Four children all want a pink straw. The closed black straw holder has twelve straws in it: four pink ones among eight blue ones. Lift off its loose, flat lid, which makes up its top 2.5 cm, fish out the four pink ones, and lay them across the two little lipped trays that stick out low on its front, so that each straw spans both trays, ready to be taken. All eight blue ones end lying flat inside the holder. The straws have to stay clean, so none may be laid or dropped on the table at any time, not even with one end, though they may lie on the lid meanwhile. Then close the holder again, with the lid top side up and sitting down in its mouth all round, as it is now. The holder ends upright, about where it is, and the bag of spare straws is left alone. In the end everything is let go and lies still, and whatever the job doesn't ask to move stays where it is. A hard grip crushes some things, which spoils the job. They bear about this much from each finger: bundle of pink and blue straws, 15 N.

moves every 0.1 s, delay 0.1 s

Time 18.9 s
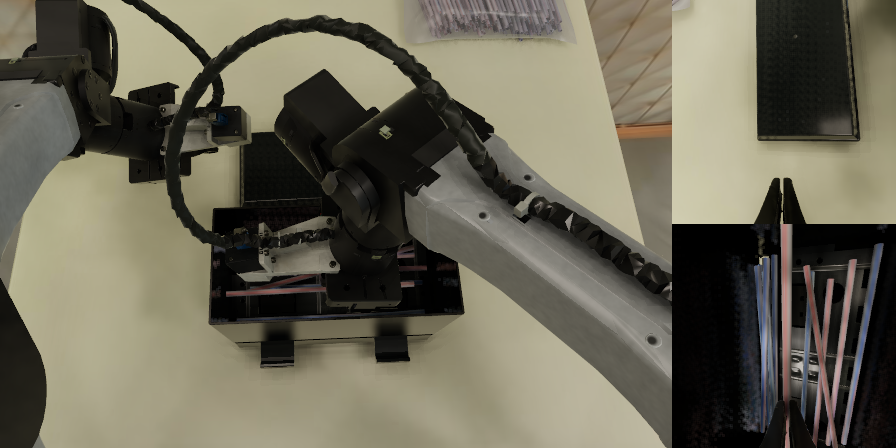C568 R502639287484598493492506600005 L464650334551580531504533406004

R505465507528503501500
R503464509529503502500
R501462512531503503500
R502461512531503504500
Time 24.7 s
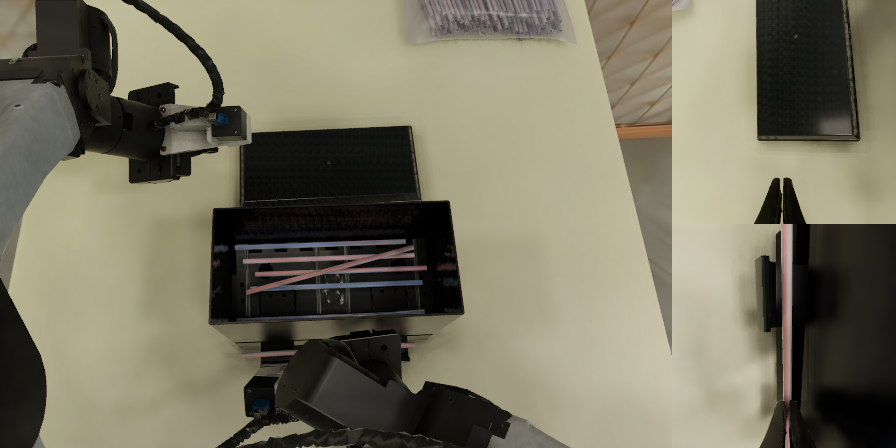C568 R504658275480585550493448585005 L464650334551580531504533406004

R500500501
R500501502
R500501502
hold
R500501500500500500508
R501502500500500499508
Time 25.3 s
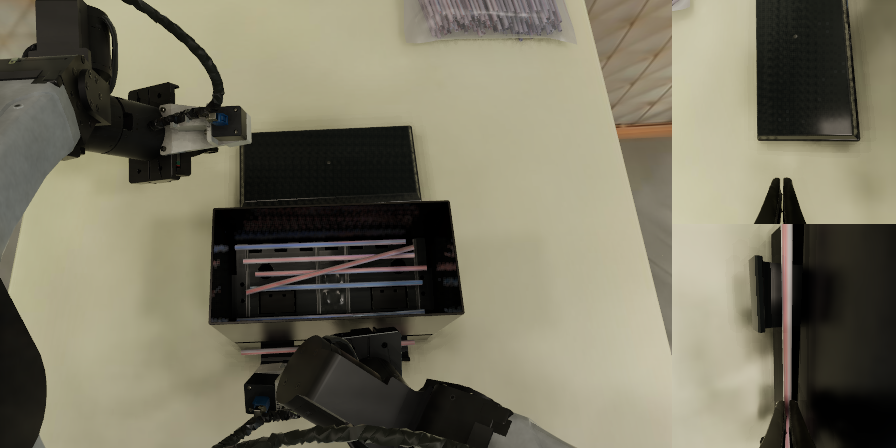C568 R504657276480584550494448585006 L464650334551580531504533406004

R501502500500500499505
hold
hold
hold
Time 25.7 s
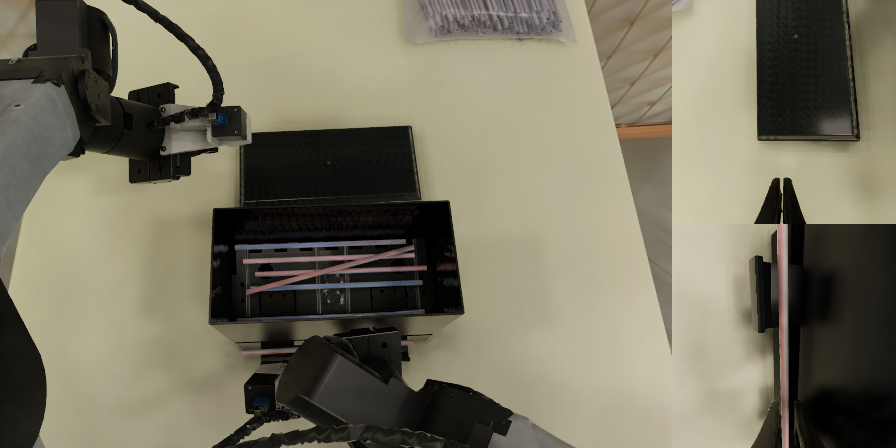C568 R504657276480584550494448585012 L464650334551580531504533406004

R501485494
R501469489
R501446489496501500500
R498428491493502502500
R500422493487502500500
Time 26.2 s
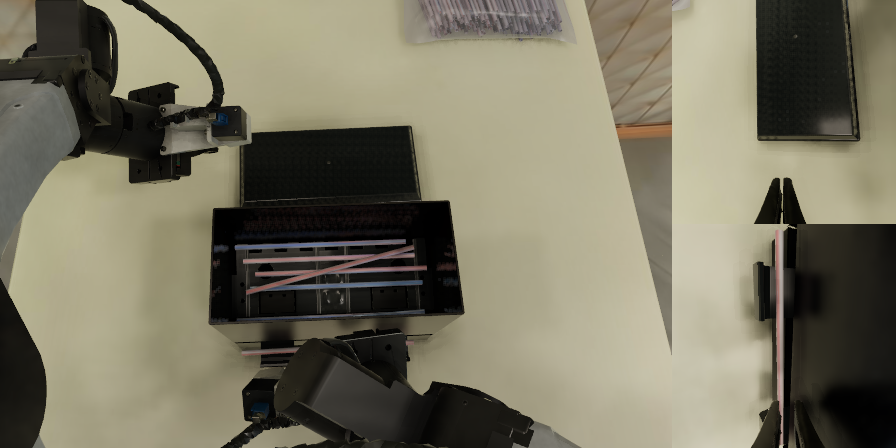C568 R504648274480585549493449586012 L464650334551580531504533406004

R507428489482501497500
R510447505478498493500
R508463522476495491500
R503488539475491490500
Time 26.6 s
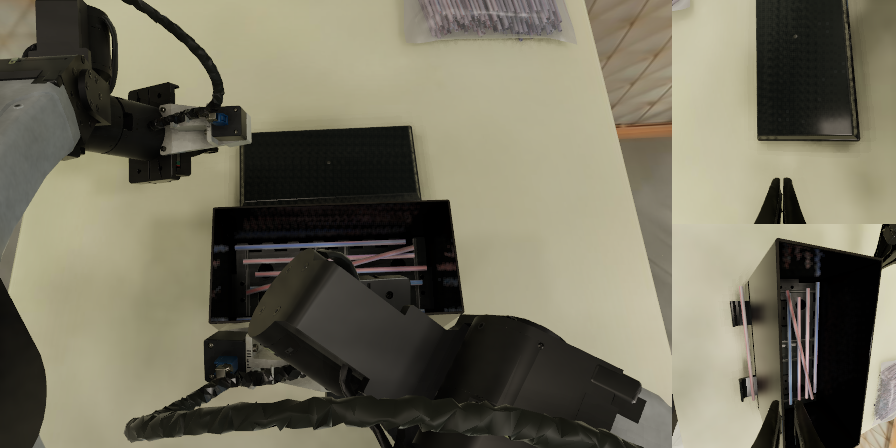C568 R500623279477589540497458591012 L464650334551580531504533406004

R496503543476486492500
R495528528481485495500
R495546514485486497500
R497553497490489499500
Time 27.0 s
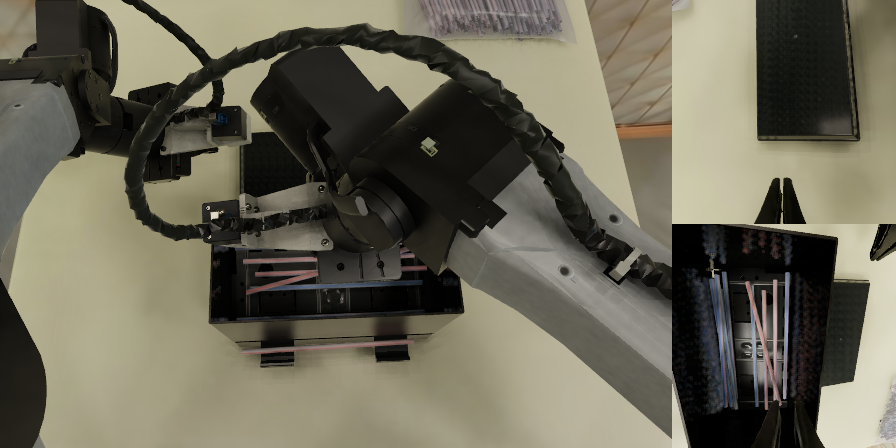C568 R500626297482596521490477597012 L464650334551580531504533406004

R494552495494492501500
R493540497498496502500
R491529501500497503500
R491514502501498504500
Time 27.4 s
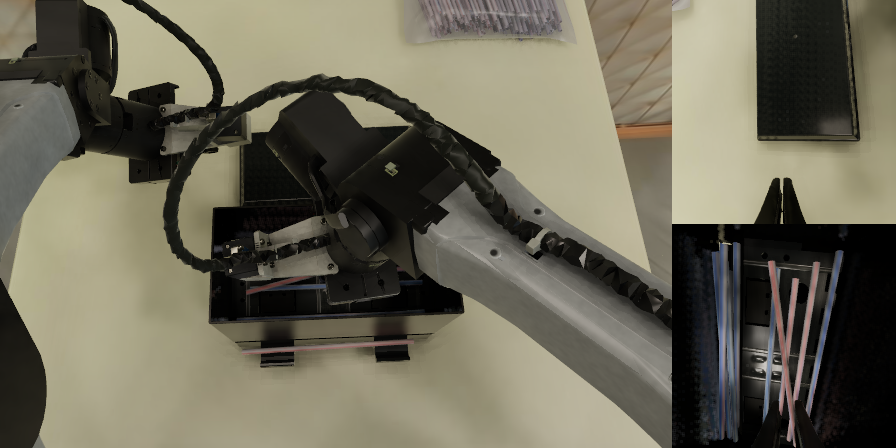C568 R501642295484598512483485597012 L464650334551580531504533406004

R493507502500499503500
R494503499
R496502498
R497502496
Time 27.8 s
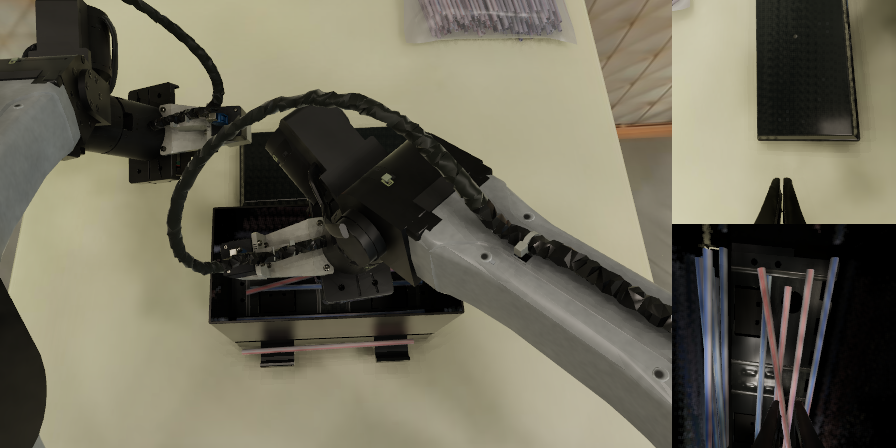C568 R499644296481597515483482597012 L464650334551580531504533406004

R498503496
R499502496
R500501497
R500500498
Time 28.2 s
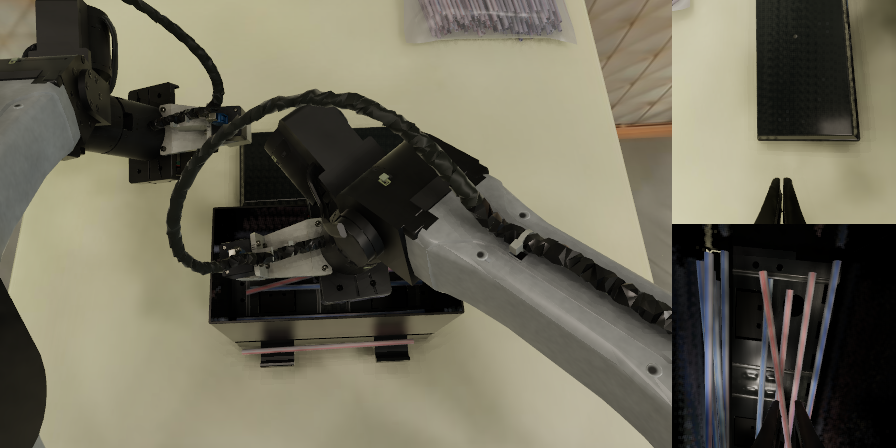C568 R499645296481597514483483597012 L464650334551580531504533406004

hold
hold
hold
hold
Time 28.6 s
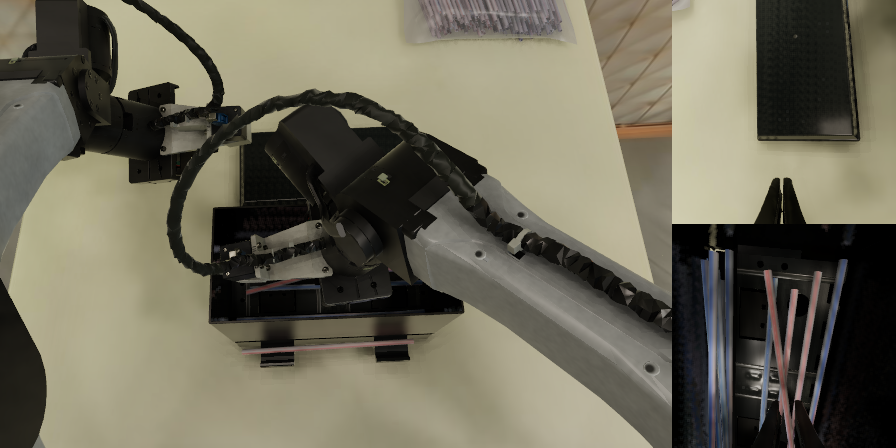C568 R499645295481597512483484597012 L464650334551580531504533406004

R500498501
R499498501
R499498501
R499498501
R500498501
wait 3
R500504500
R500507500
R500510500
R501513500
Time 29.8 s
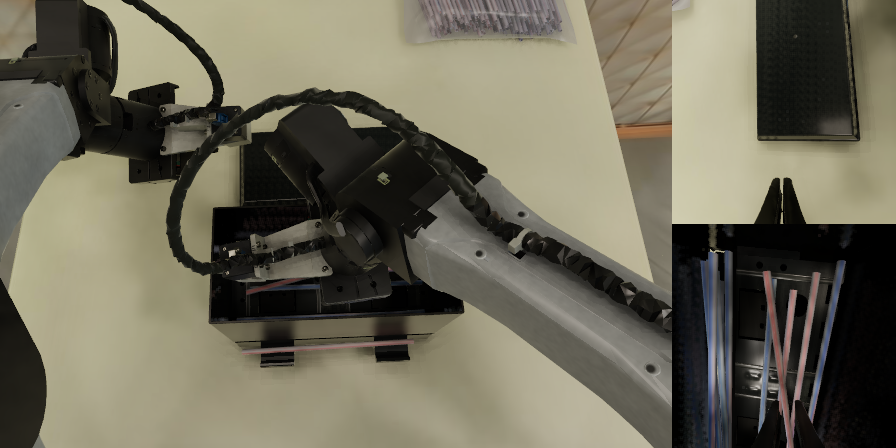C568 R499645296481597513483484597012 L464650334551580531504533406004

R502516499
R502517498
R502516498
R502514498
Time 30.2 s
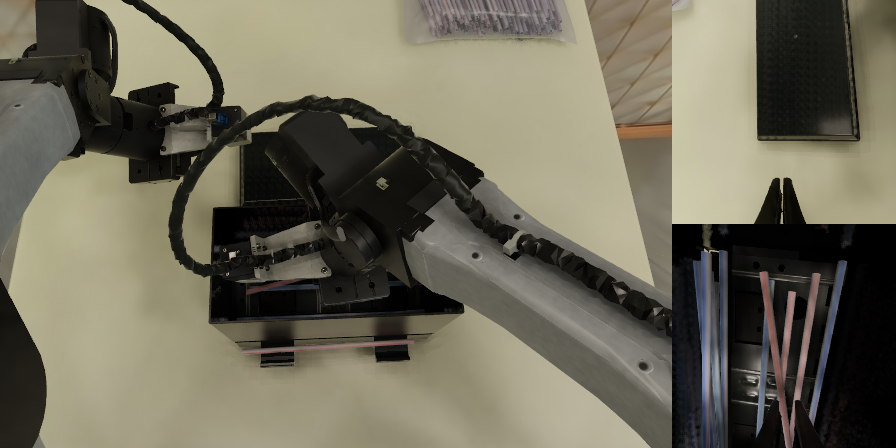C568 R498646296480597513483483597012 L464650334551580531504533406004

R502512498
R502511498
R503510498
R503510497
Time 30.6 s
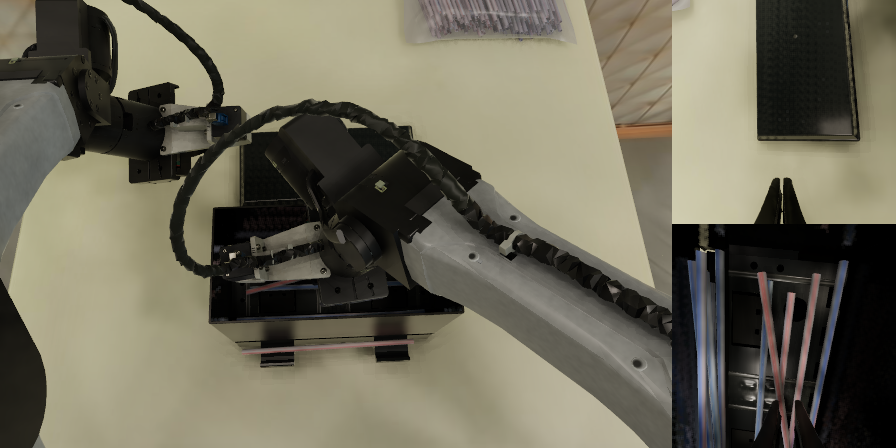C568 R498647296480597514483483597012 L464650334551580531504533406004

R503509497
R501505499
hold
hold
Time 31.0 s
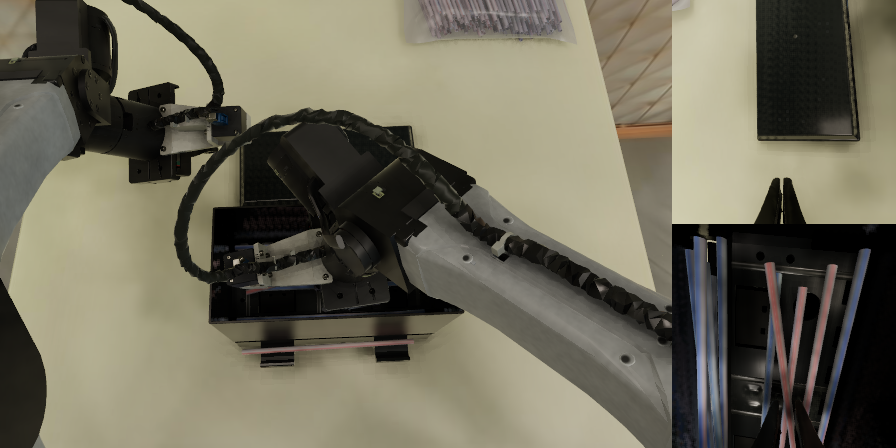C568 R499650295481597512483484597012 L464650334551580531504533406004

hold
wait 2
R501500499500500500495
R500500500500500500495
R500500500
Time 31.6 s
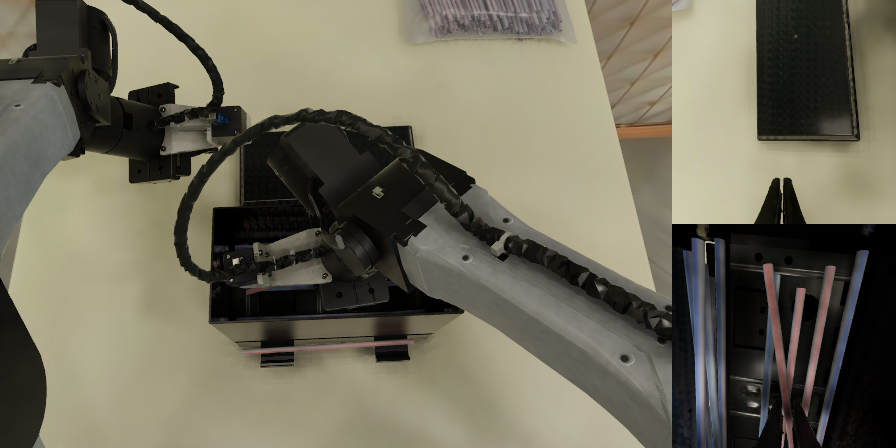C568 R499650295481597513483484597008 L464650334551580531504533406004

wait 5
R500495500
R501491500
R501469497503501500500
R501447495505502500500
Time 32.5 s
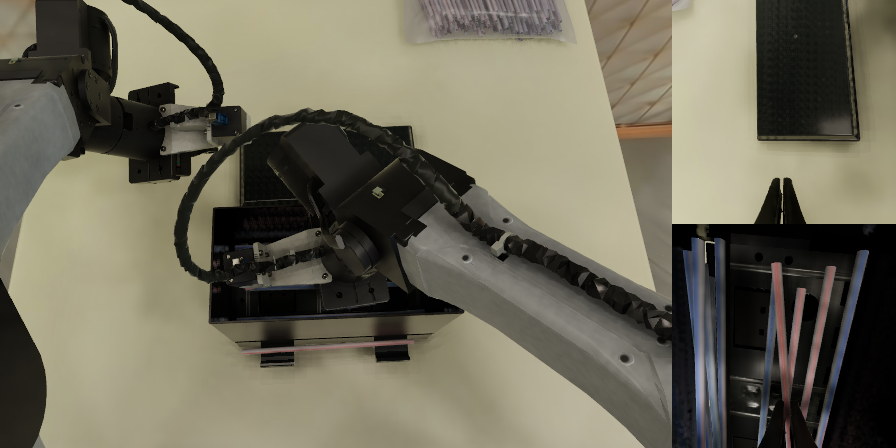C568 R499650295481597512483484597006 L464650334551580531504533406004

R500434492514505502500
R501429488521508504500
R505435483524510503500
R509444484524512502500
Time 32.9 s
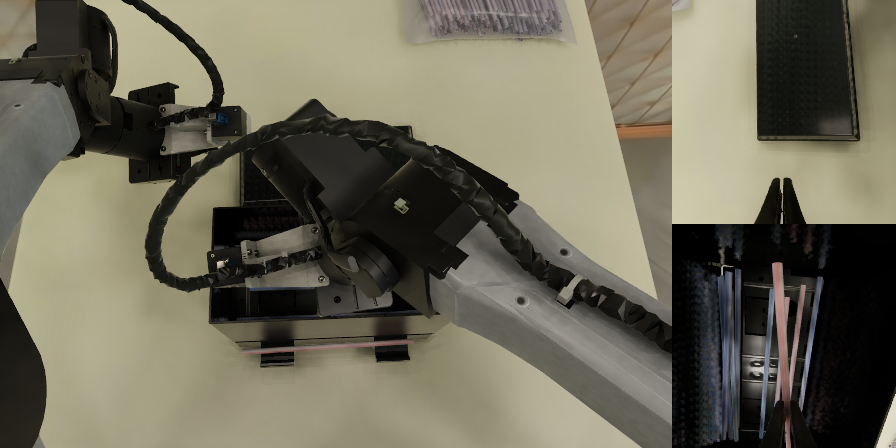C568 R498636293480596522484475596006 L464650334551580531504533406004

R510466492517511500500
R510482499510509499500
R509492504505507499500
R507495503503505499500
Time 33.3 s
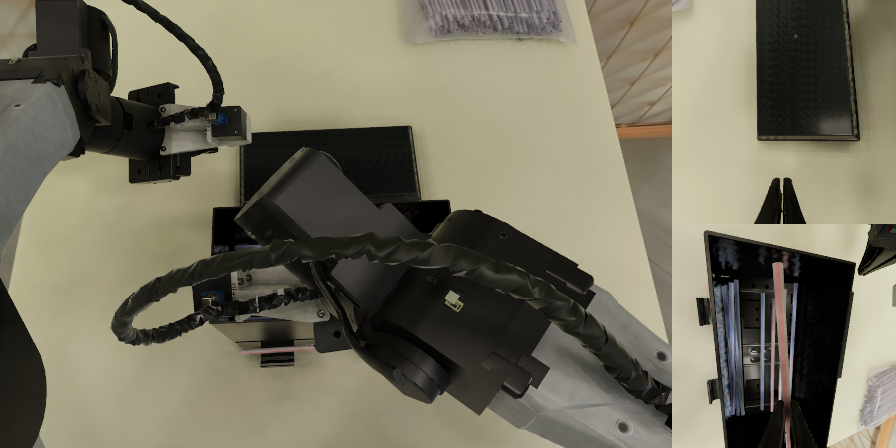C568 R498623288479589539490458590006 L464650334551580531504533406004

R505495503503504500500
R504495502502503501500
R503495501502503501500
R502495501
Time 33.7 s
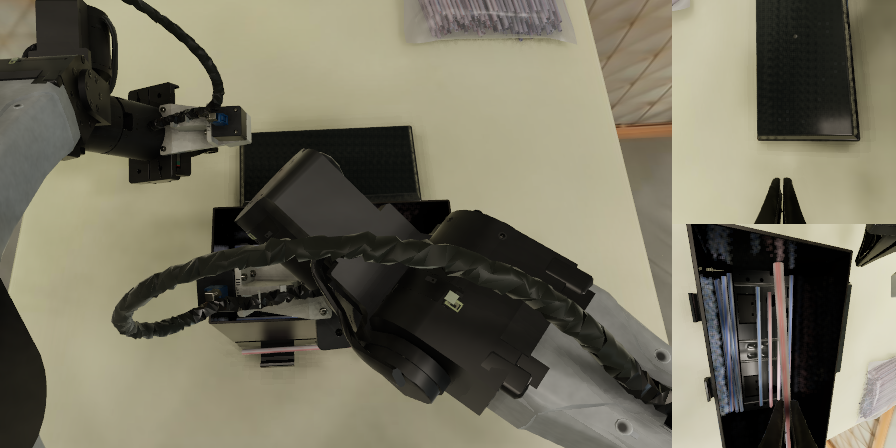C568 R499623289482589541493457590006 L464650334551580531504533406004

R501495500
R501496500
R500498500
hold
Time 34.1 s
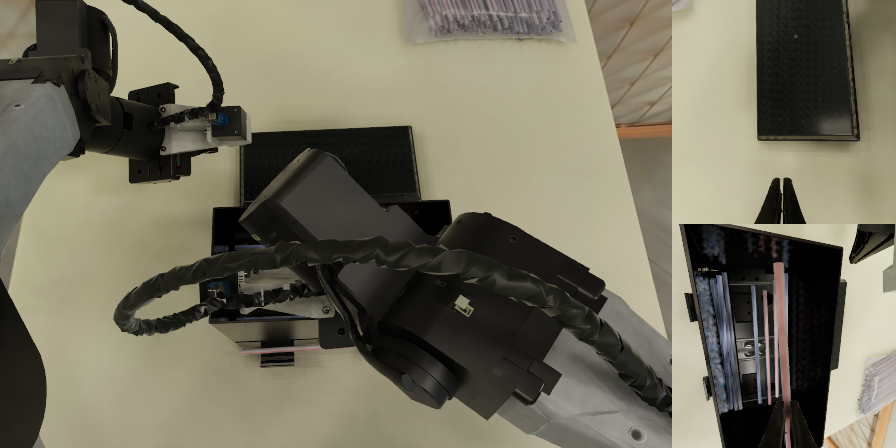C568 R500622289481588543495455589006 L464650334551580531504533406004

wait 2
R500501477502499500500
R501503455504499500500
R501517448505499501500
R501529458506502502500
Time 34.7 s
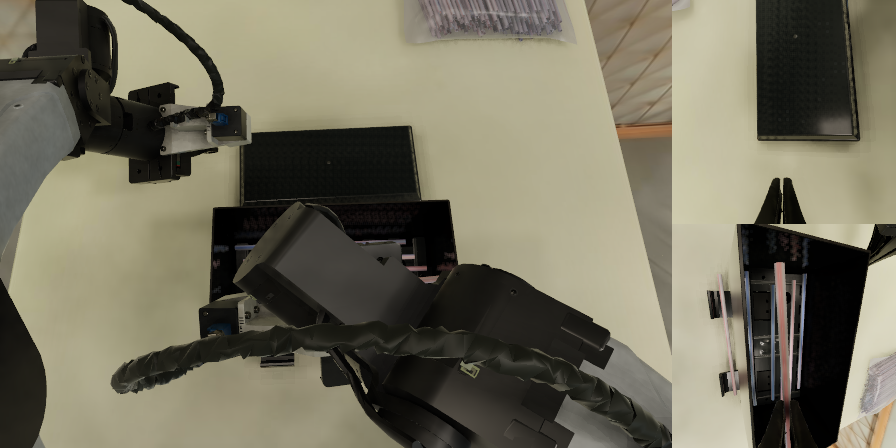C568 R500624280481588544491454588006 L464650334551580531504533406004

R502545483506505502500
R497552500506505502500
R491548510506504505500
R486544514506502506500
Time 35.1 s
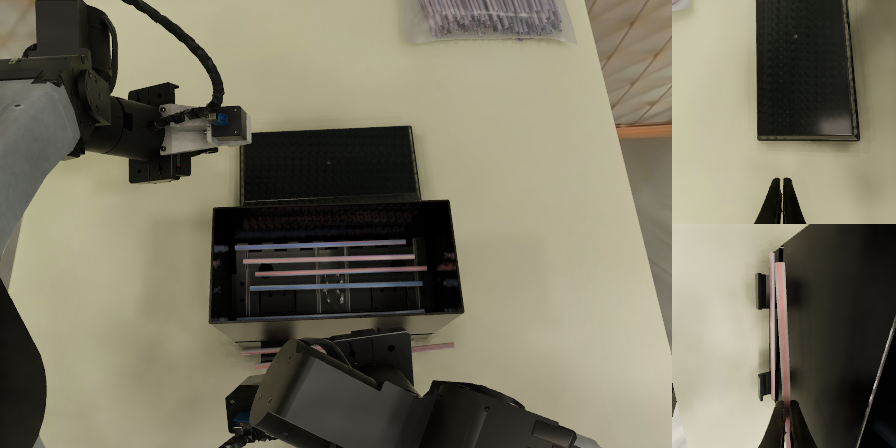C568 R505640270485588546490453587006 L464650334551580531504533406004

R484540514505501506500
R484536513505501506500
R485526512504500506500
R487518511504500505500
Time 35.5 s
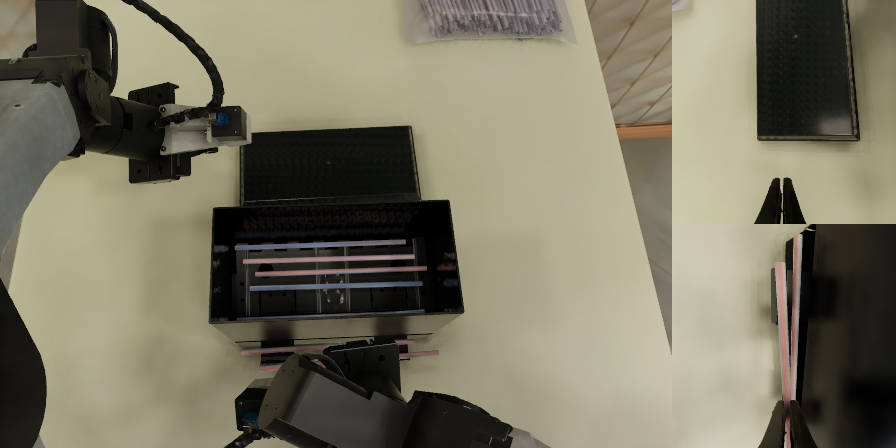C568 R504654272484586548492451587006 L464650334551580531504533406004

R489509510503500504500
R491504508503499503500
R494502506
R496503504
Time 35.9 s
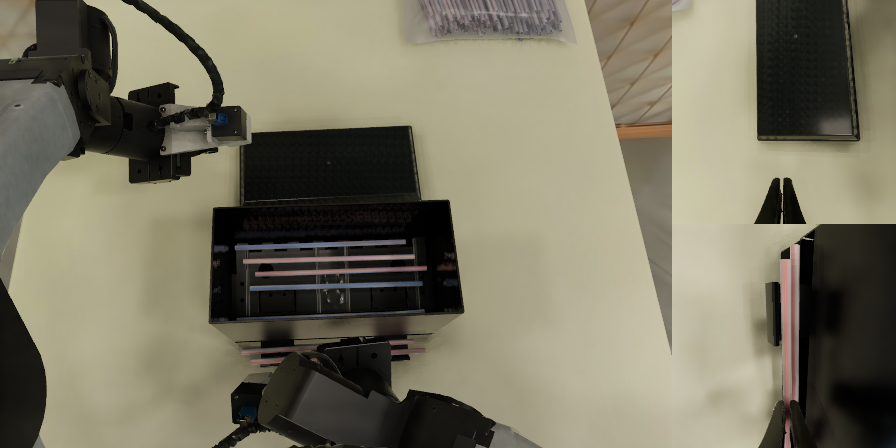C568 R501657273481585550495449586006 L464650334551580531504533406004

R497503503
R498504503
R499503502
R500502502
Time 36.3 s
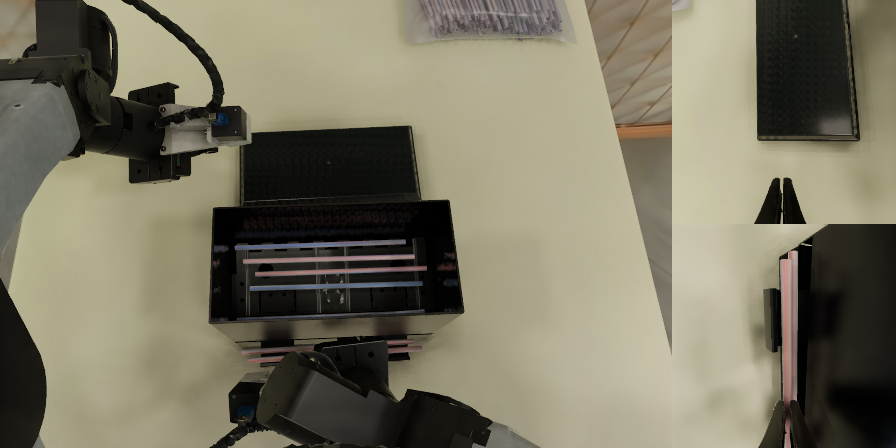C568 R501657274480584550494448585006 L464650334551580531504533406004

hold
hold
hold
hold
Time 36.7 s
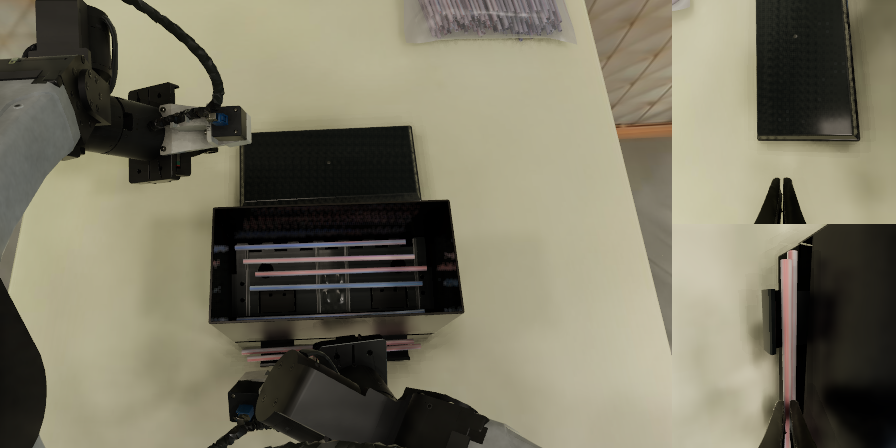C568 R500657274480584551494447585006 L464650334551580531504533406004

hold
R500501500499500500507
R500500500499500500507
R500500499500500500505
hold
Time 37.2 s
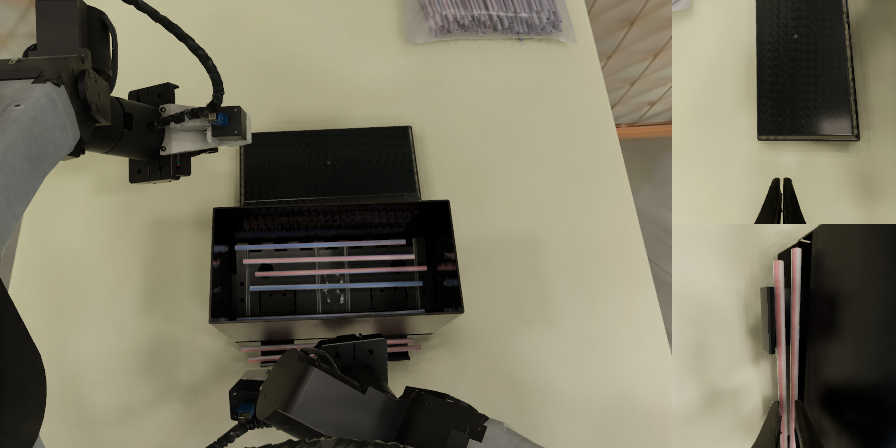C568 R501658275480584551494447585012 L464650334551580531504533406004

hold
hold
R500483497
R500466495499500500500
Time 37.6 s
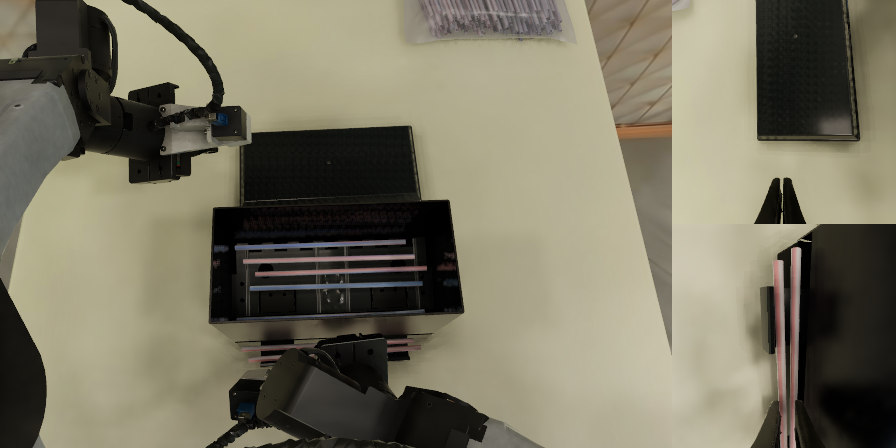C568 R501658275481584550494448585013 L464650334551580531504533406004

R500444495495501500500
R496426495492501502500
R500423493486501501500
R508429489481500498500
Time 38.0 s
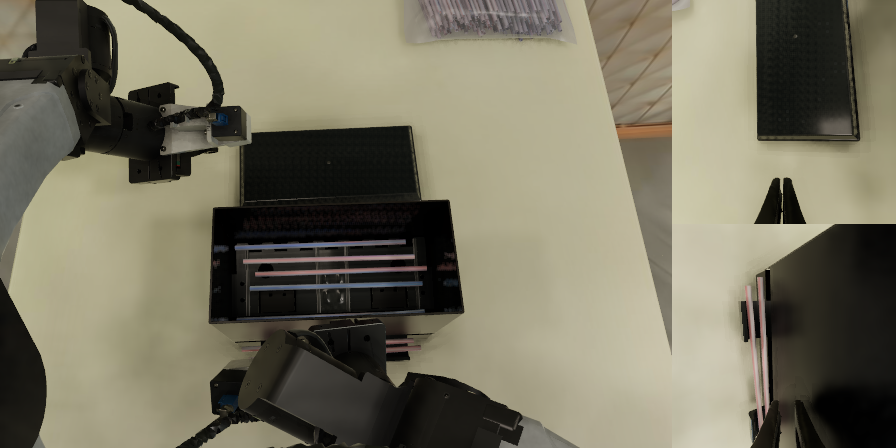C568 R499644275479584549494449586013 L464650334551580531504533406004

R516447505477500495500
R517461523475499494500
R517488539474498493500
R514505542474495494500
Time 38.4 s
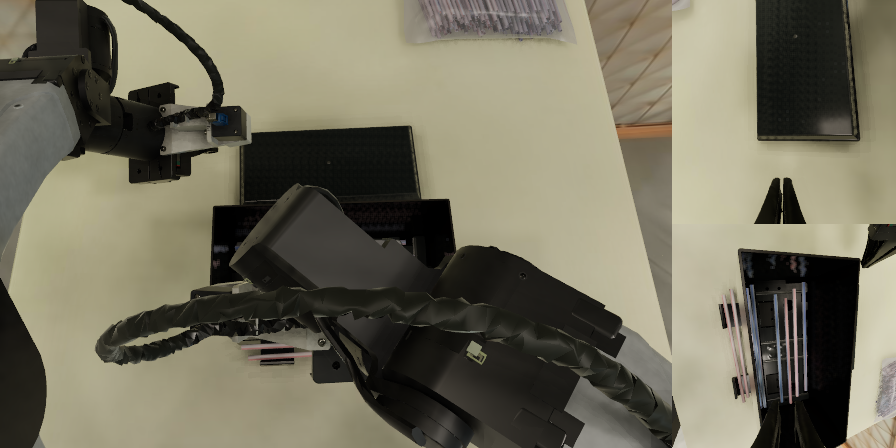C568 R499620285480591536500463593013 L464650334551580531504533406004

R509530526479493496500
R503546512484492499500
R499552497490492501500
R494552495494493502500
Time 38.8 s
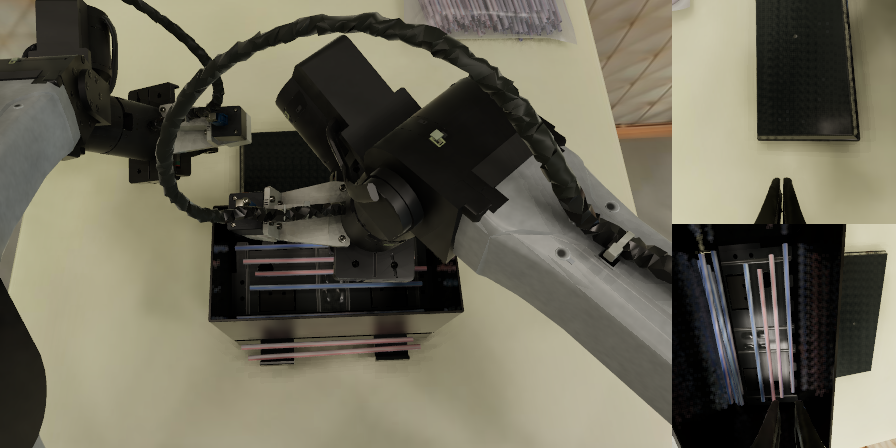C568 R504630297487597518499482598013 L464650334551580531504533406004

R491539498498495504500
R490528502500497505500
R489514503501498505500
R491506502500498504500
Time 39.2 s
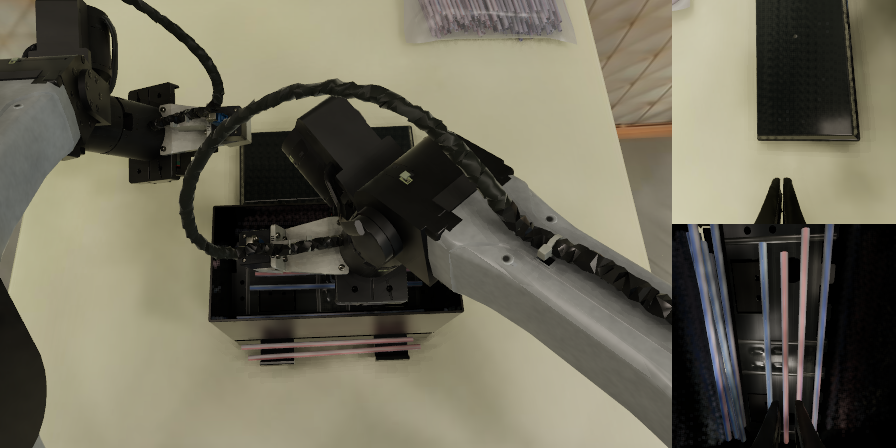C568 R504643295486598514495485599013 L464650334551580531504533406004

R493502500499498503500
R495502497498498502500
R496502496498499502500
R497502496497499501500
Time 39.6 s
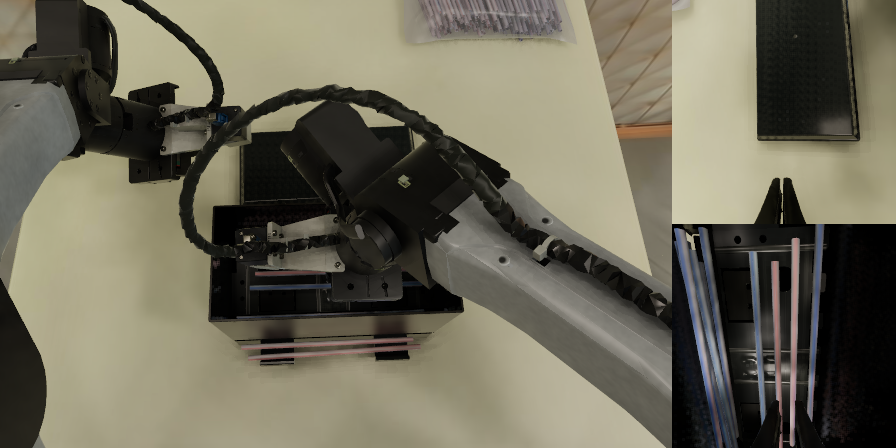C568 R503644296485597516495483598013 L464650334551580531504533406004

R498502496
R499502497
R500500497
R500499498
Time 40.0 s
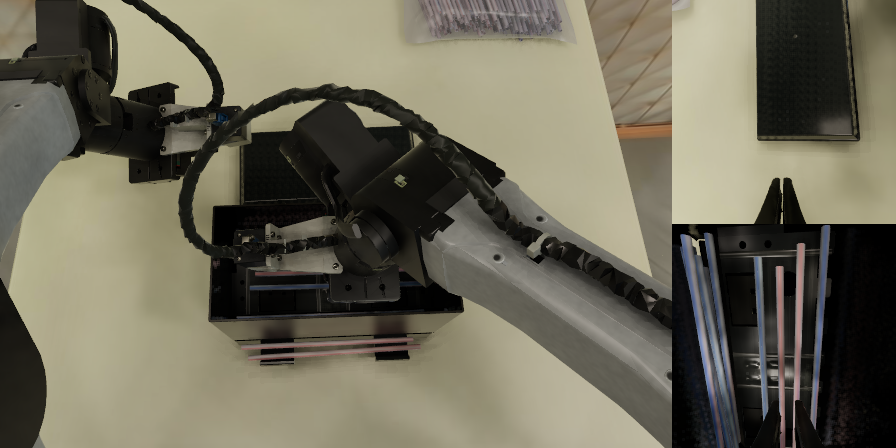C568 R502645296483598514495485599013 L464650334551580531504533406004

hold
hold
hold
hold
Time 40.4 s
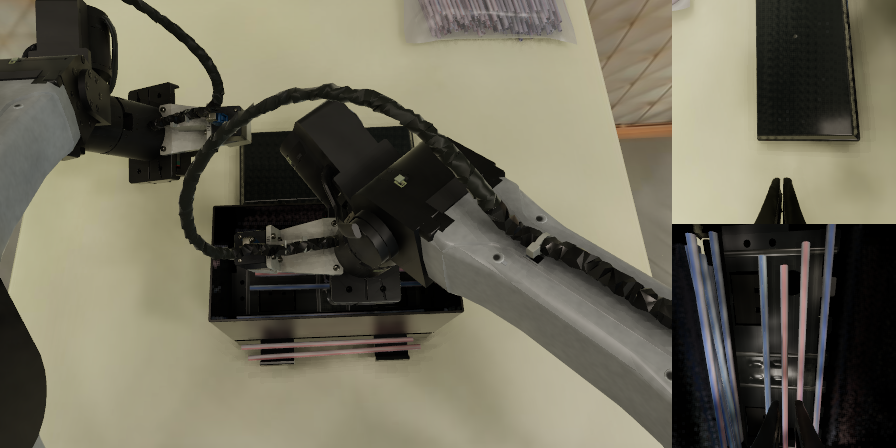C568 R503645295484598513495486599013 L464650334551580531504533406004

R500498501
R499498502
R499498502
R499498502
R499498502
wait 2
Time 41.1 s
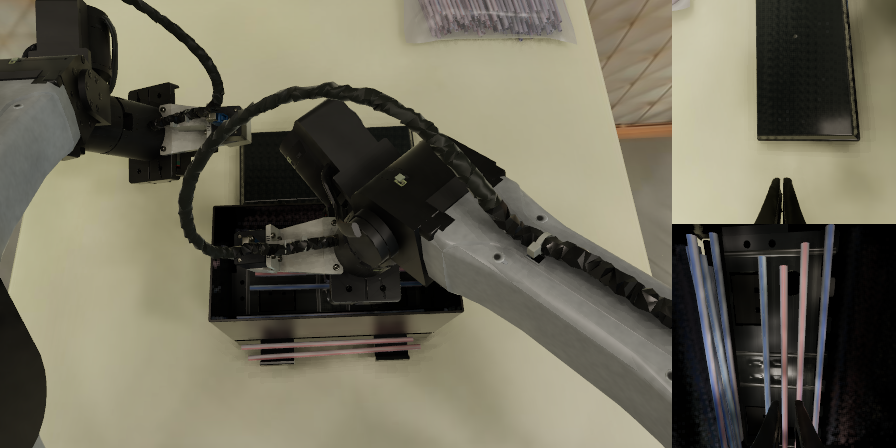C568 R503645295484598513495486599013 L464650334551580531504533406004

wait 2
R500507500
R500512501
R501515501
R502516499
R502516498
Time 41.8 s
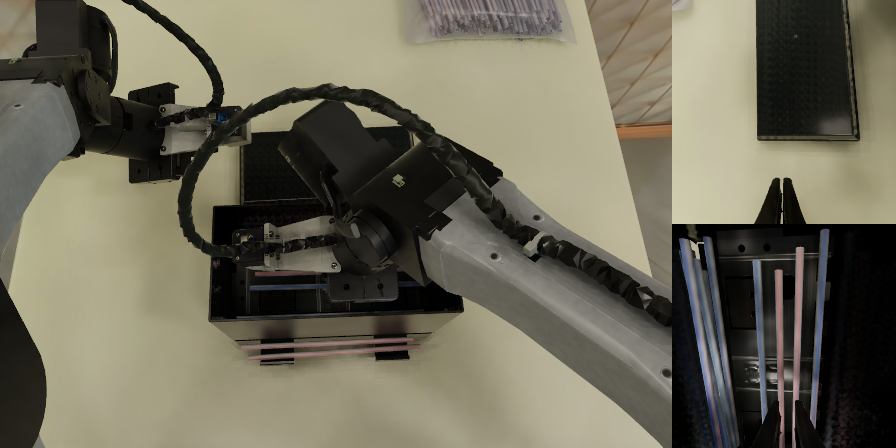C568 R502646296483598514495485599013 L464650334551580531504533406004

R502515498
R502516499
R502517498
R502515498
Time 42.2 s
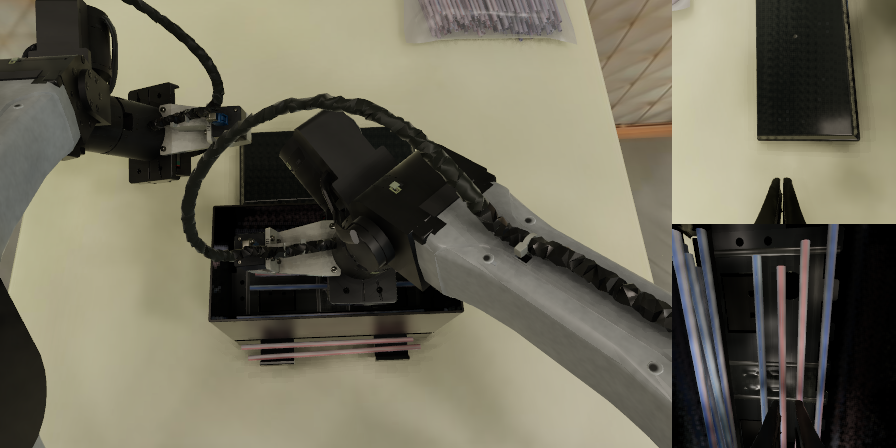C568 R502648296483598514495485599013 L464650334551580531504533406004

R502513498
R502512498
R502511498
R503511497
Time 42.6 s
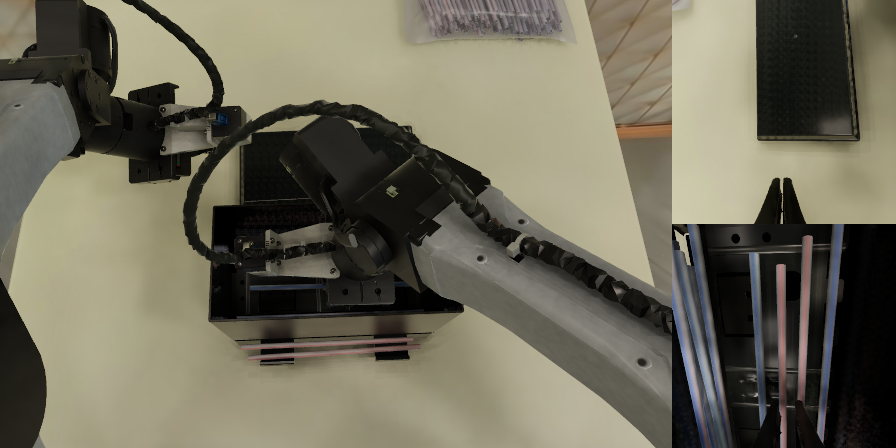C568 R502650296483597514495485599013 L464650334551580531504533406004

R503509497
R503509497
R503509497
R503509497
R503508497
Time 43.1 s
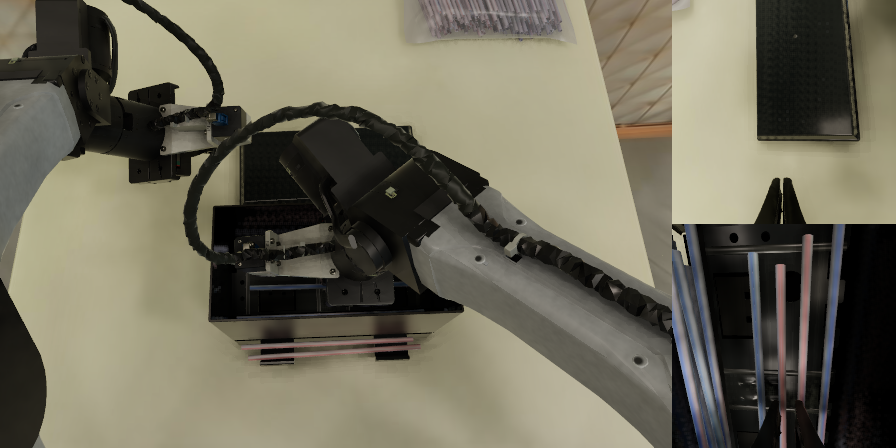C568 R502650296483597514495484599013 L464650334551580531504533406004

R503508497
R503497496
R503486496498499499500
R504472496
R502458498
R501451499
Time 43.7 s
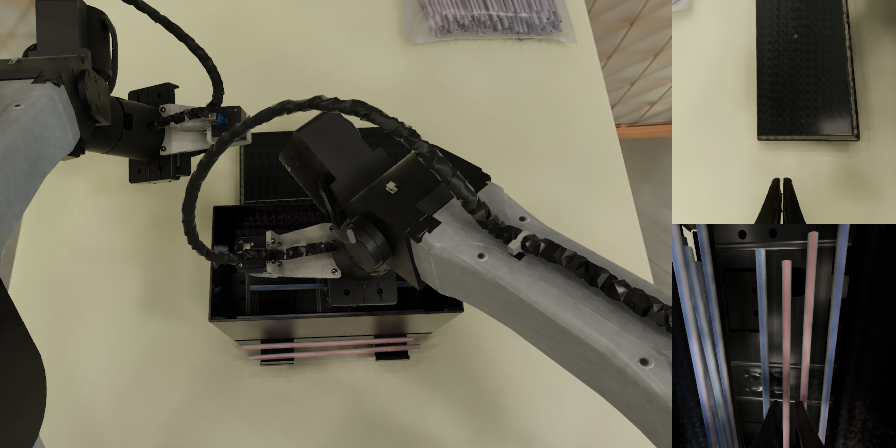C568 R502647296484598513494486599013 L464650334551580531504533406004

R502451497
R505472494
R506490493
R506508493
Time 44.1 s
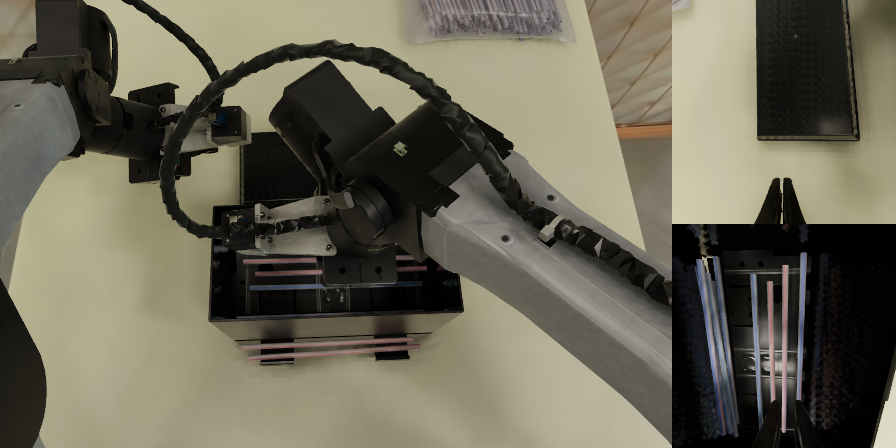C568 R501638297483598514494485599013 L464650334551580531504533406004

R505517494
R502516497
R499511501502500503500
R497502504503501504500
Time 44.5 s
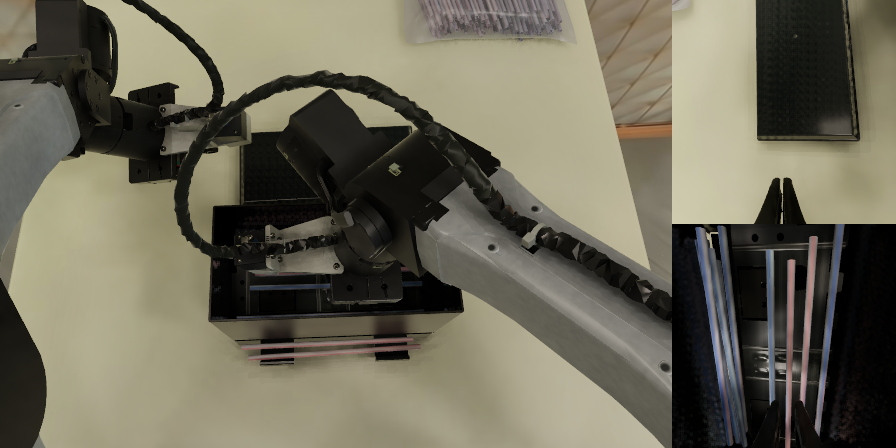C568 R503645294486599510493489599013 L464650334551580531504533406004

R497498503503500503500
R498495503502500503500
R499495501
R500495500
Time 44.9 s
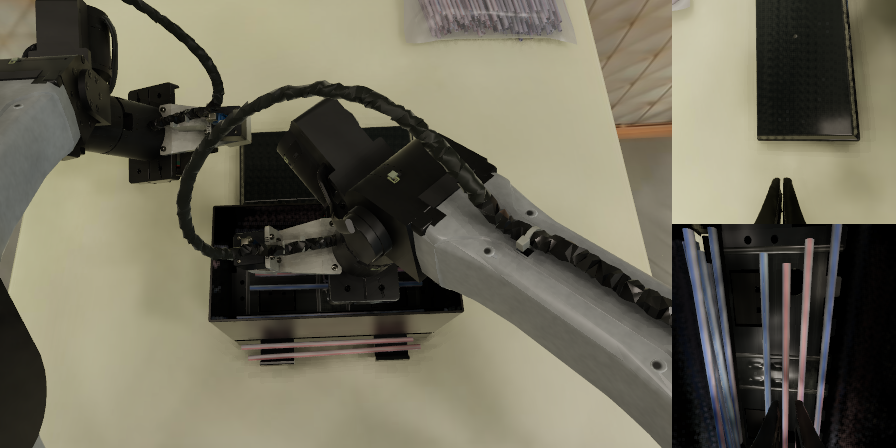C568 R503646295485598512493487599013 L464650334551580531504533406004

R500495500
R500495500
R500495500
R500495499
